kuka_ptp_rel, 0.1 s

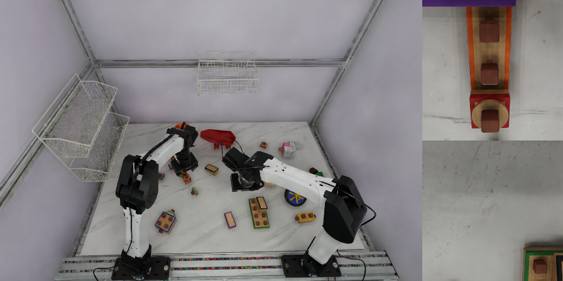R joints 45 98 77 -58 11 40, 271 -77 119, 26 -1 -97, 7 -100 3, 56. L joints -21 117 94 -67 0 -52, 363 164 77, 0 0 -100, 50 -87 0, 55. Camera -127 62 878, 65 -1 -76, -2 -100 0

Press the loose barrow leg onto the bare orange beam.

R: PTP_REL {A1 1.71, A2 0.35, A3 0.04, A4 -1.10, A5 -1.16, A6 0.38}
R: GRIP(55.6)
L: GRIP(55.3)
